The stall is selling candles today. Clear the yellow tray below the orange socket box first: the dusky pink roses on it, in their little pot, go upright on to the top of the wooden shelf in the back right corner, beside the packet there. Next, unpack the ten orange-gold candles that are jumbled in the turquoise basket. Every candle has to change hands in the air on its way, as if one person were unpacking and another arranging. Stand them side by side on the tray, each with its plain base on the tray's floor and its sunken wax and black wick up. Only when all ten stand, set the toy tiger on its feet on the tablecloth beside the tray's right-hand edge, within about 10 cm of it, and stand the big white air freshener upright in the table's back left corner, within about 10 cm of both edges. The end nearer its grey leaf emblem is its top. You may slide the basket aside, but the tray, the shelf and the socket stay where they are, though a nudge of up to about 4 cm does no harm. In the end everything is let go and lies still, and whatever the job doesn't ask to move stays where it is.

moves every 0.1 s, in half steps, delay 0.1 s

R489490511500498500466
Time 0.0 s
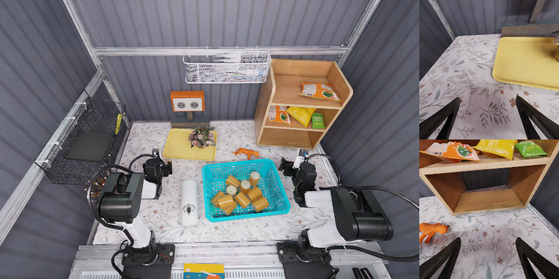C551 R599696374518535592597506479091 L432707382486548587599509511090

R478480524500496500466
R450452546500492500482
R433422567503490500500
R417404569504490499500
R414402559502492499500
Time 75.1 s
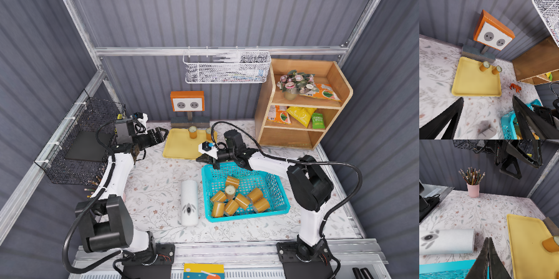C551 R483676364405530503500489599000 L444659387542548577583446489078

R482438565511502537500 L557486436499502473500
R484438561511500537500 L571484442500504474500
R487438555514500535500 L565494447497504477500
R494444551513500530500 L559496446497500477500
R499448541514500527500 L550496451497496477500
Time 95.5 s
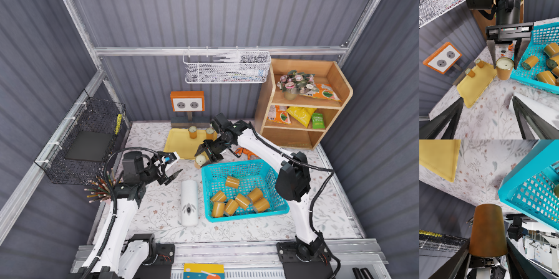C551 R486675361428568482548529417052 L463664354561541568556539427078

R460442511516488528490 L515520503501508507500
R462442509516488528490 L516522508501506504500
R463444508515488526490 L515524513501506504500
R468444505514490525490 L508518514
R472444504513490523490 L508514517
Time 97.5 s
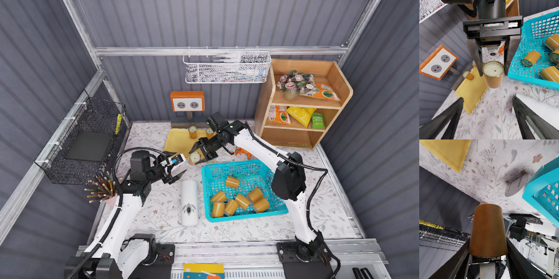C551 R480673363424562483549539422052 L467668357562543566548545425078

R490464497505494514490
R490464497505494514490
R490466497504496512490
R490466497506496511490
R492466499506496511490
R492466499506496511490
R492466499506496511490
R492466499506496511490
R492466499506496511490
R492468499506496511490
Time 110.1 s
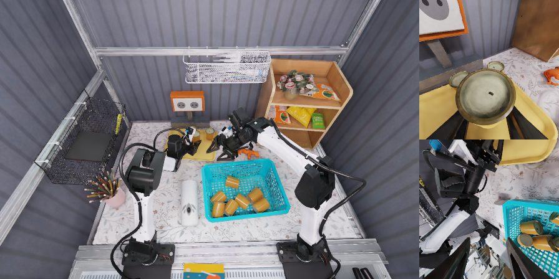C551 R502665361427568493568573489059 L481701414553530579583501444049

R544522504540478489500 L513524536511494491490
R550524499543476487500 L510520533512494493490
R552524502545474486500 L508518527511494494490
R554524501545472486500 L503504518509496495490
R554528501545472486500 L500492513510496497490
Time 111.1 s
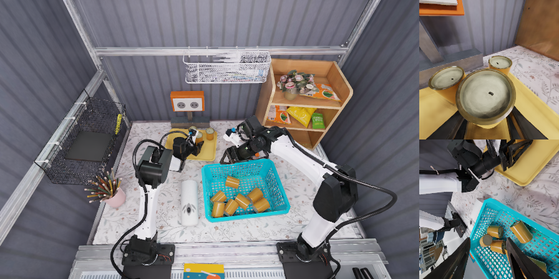C551 R516672357434575503567556548059 L484709420553527581584500445049

R554534494541468481500 L498488507508496497490
R554536491540468479500 L498490507508496497490
R554536491540468479500 L496490505508496497490
R554538491537468479500 L498490504508496497490
R555538493537466479500 L498490504508496497490
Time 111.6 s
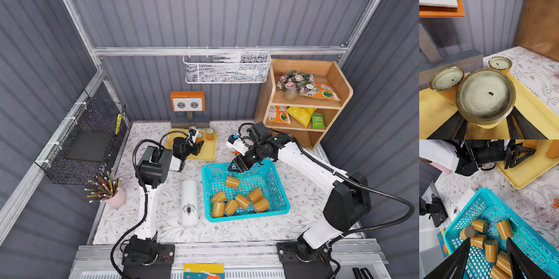C551 R523676353439579509557535574059 L484709420553527581584500445049

R554540491536466477500 L498490504508496497490
R554542488534466476500 L498492504508496497490
R555546485534466476500 L498492504508496497490
R553550487532466475500 L498494504506496498490
R539556495522476480500
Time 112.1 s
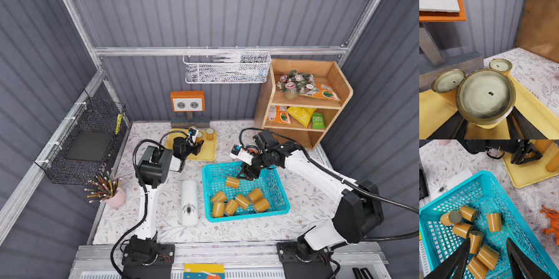C551 R530681350444582513541514590059 L484708420552525581584501446049

R525556503513486485500
R515552506507494489500
R512548506504498492500
R511544504501500492500
R512538503498502491500
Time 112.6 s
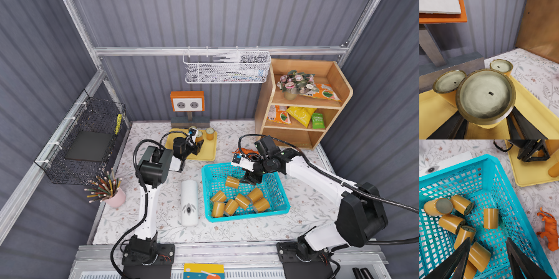C551 R533688349447583517529499596059 L483708421552524582585501447049

R512536503497504492500
R511540501494504492500
R512546499491506492500
R509548498491506492500 L500504497
R510546497489506493500 L500504497
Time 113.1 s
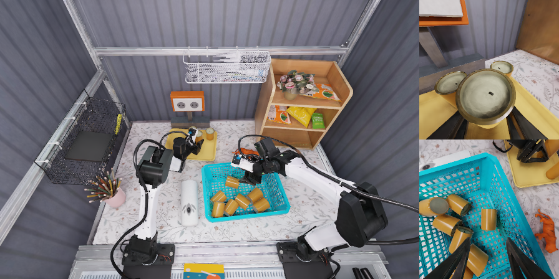C551 R533689350446582519529496596059 L483707421551523583585501447049

R510544497488506491500 L500504497
R512540496488504491500 L498504497
R511538494488506491500 L498504497
R511536494488506491500 L498504497
R512536493488506491500 L498506497
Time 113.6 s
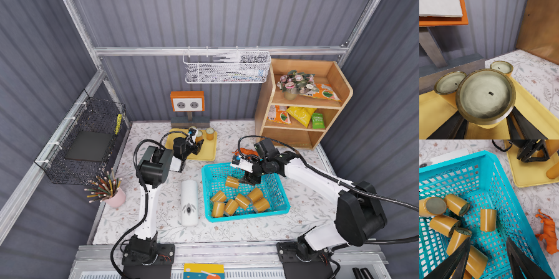C551 R533690351446582520529496596059 L484707421551523583585501447049

R512536493488506491500 L498504497
R512536493488504491500 L498504497
R512536493488504491500 L498504497
R512536493488506491500 L498504497
R512536493488506491500 L498506497
R512536493487506493500
R512536493487506493500
R511536491487506493500
R511536491487506493500
R511536491487506493500
R513536490485504491500
R513536490487504490500
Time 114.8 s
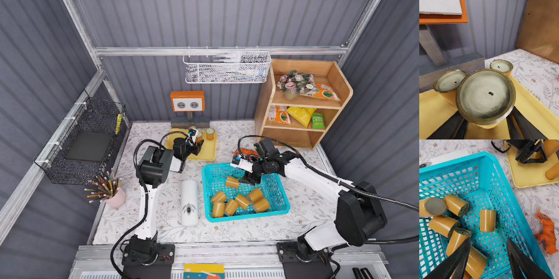C551 R533691351446582520529495596059 L483708421551524583585501447049

R511534491488504491500
R511528491489504493500
R511526491489504493500
R511526491489504493500
R511526491489504493500
R511526491489504493500
R511526491489504493500
R511524491491504495500
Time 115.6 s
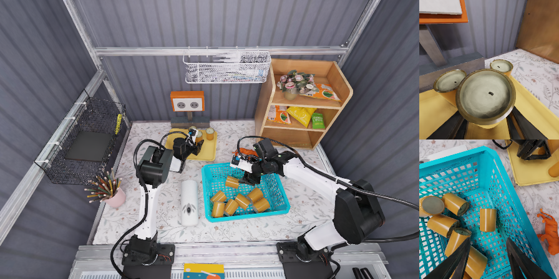C551 R533692351447583519529496596059 L483708421551524583585501447049

R509516493492504496500
R506508495496504498500
R504502499
R504502499
R504502499
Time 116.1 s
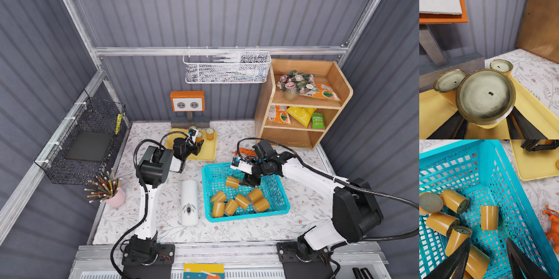C551 R534695350449585517530499595059 L483708421551524583585501447049

hold
R501516502 L504510505
R498530504 L507520509
R492556509 L508528514
R485574514500502500500 L510524520503500498490
R485556517 L510500520508500497490
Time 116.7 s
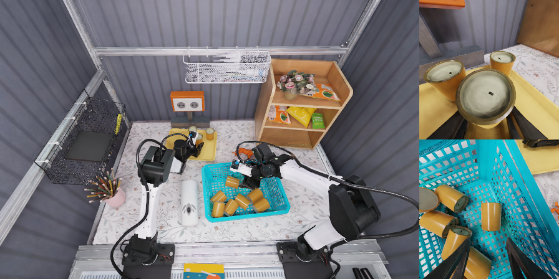C551 R534701349451586515530501595059 L483714420551526582585500447049

R482544519506502501500 L510492520508500497490
R479536522508502504500 L511500517
R478538520508502504500 L511500514
R481544515505502504500 L509502511
R483532513505502504500 L508504507500500500514
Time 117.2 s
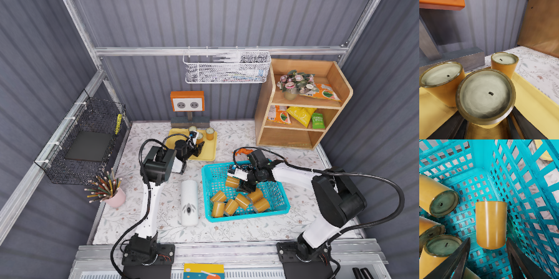C551 R532713350452587514531502595059 L484714423552522583585501447049

R482522516508502504500 L508504507500500500512
R485508514508500504500 L508504507500500500511
R489502511505500504500 L508504507
R493502508504500502460 L505506506
R495502504501500502460 L505506506
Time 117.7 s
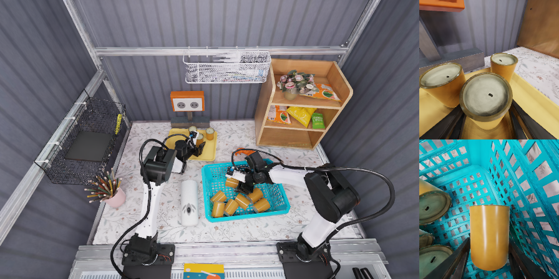C551 R531717351451586516531500595053 L484714423552522583585501447060

R497502502501500502460 L505506506
R495502504501500502460 L505506506
R495502504501500502460 L505506506
R495502504 L499496496
R497502502 L493488485
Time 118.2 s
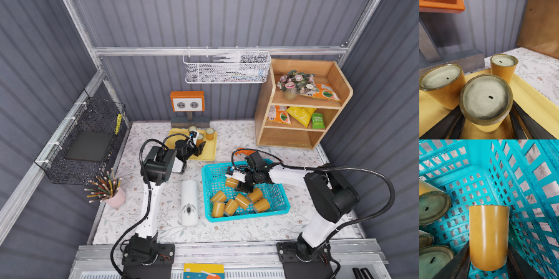C551 R531717351451586516531500595047 L485713423552521583585501447060

R497486502 L484470469
R497472502 L475450458
R495444504 L464420444496500501518
R495418504 L456394440499500498518
R492378509 L454382450491500495509
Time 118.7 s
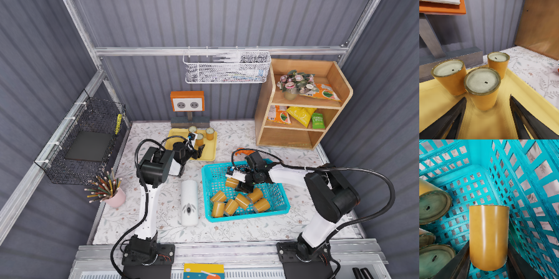C551 R531716351452587514531501595047 L482709415551524582585500447073

R488346517508500507490 L458390462481502489500
R484344522507502512490 L474424477472504486500
R486360521504502515490 L486462478463504485500
R489380516499502518490 L492486483459504486500
R491414505497500515490 L496494488467504490500
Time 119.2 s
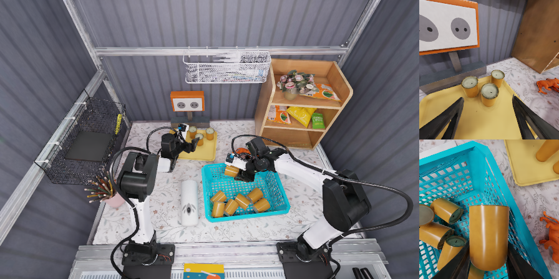C551 R529695355450585517532499595047 L475690411553525581585492448077

R486414518498502524490 L494472489470502488500
R479408534501502530490 L492454486472500486500
R469392552504502538490 L490440487471500485500
R455396566505500542490 L489430483472500484500
R445412563503498543490 L488434479469500483500
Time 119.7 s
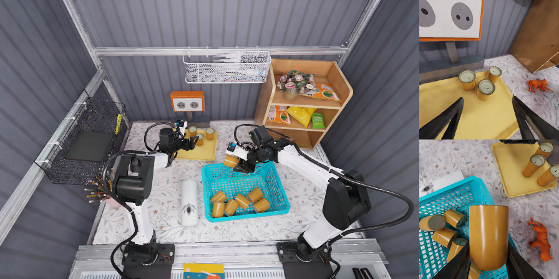C551 R526682361441579518534504594047 L475687410555535576584477450077

R439424562500498543490 L489444470467500483500
R428430564502496544490 L490446465465500484500
R422426569507496548490 L489444460465498484500
R416424571508494549490 L488438456465498481500
R410426567509492551490 L489434450465498481500
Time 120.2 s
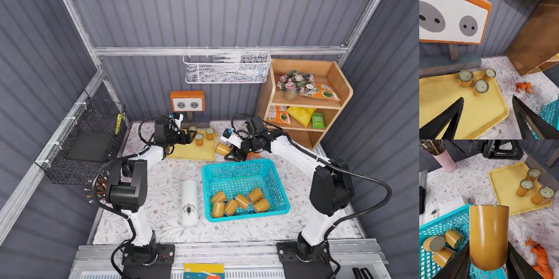C551 R516678372428568516533514593047 L473678408557541571582463456077

R406424565509490551490 L488434446465498481500
R407424560509488551490 L489436443465498481500
R401424552510482553490 L488432433462498481500
R396422545510478555490 L490428425461498479500
R411424536511480550490 L492436428464498483500
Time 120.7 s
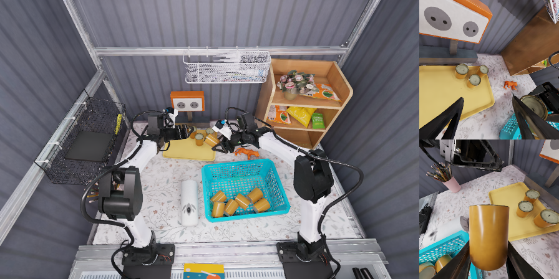C551 R502677384415551513528523593047 L471667402560547565578448465077

R426426525512480544490 L494438424465498481500
R441426515512480539490 L494446424465498481500
R448424515514482535490 L494452424467498483500
R457428510513484530490 L494454431471498485500
R461436505514484527490 L503460439472498486500
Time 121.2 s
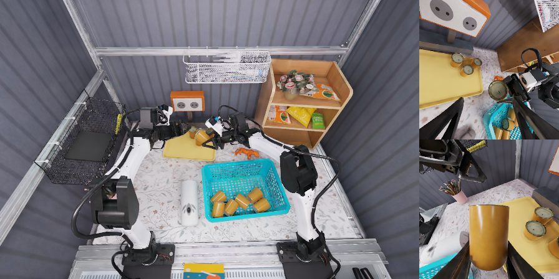C551 R491676389407535506518529594047 L469658393563551559574437476077

R467440503514484525490 L511466446475498487500
R470442503513486523490 L515472451476498488500
R476442501513488520490 L513476455481500489500
R482440499513490517490 L513480465487500493500
R486440498515490516490 L516482472492502493500
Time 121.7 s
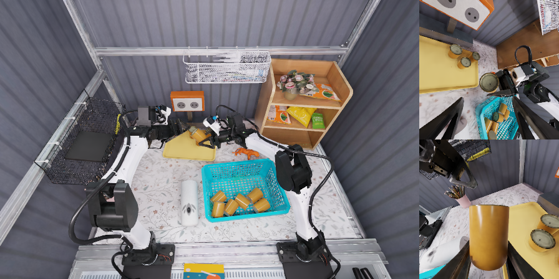C551 R487676390404529502512532594047 L470656389563554555571431486077

R487442500515492513490 L520484477494502495500
R487444500515492513490 L519488482495502496500
R488446501515492513490 L516488485
R490446500515492513490 L510488487
R489446499515492513490 L504488489
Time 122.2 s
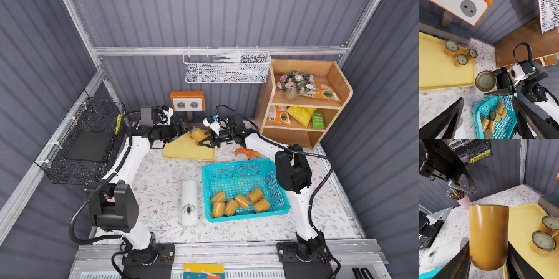C551 R487675390404528502511532594047 L473656388565554553570430487077

R490448500514492512490 L501488489
R490448500514494512490 L501488489
R490448500514494512490 L501488489
R490450500514494512490 L501488489
R490450500514494512490 L501488489
R490450500514494512490 L501490489
R490450500514494512490 L501490489
R490450500514494512490 L501494489
R490450500514494512490 L500494490
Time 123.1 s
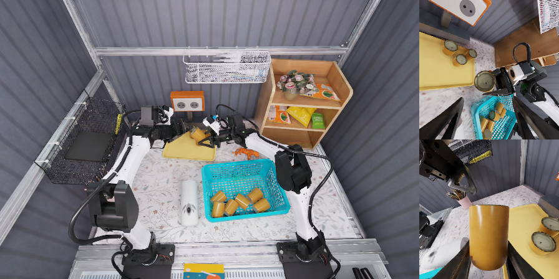C551 R486675390404528502511531594047 L473655388565554553569429488077

R490454500513494510490 L500494490
R493462498511494507490 L500494490
R496478498506496505490 L500492490
R500490497 L500494490
R500494497 L500492490
